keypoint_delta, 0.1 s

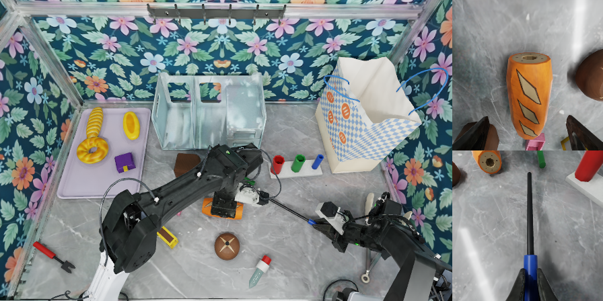R 286 806 241, -64 65 41, 54 0 84, 15. L 9 770 297, -1 100 1, -16 1 -99, 81. Camera 853, 1 85 53, 100 -1 0

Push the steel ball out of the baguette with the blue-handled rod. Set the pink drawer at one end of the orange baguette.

R500500500506500510494500490 L496522498503499495506499503
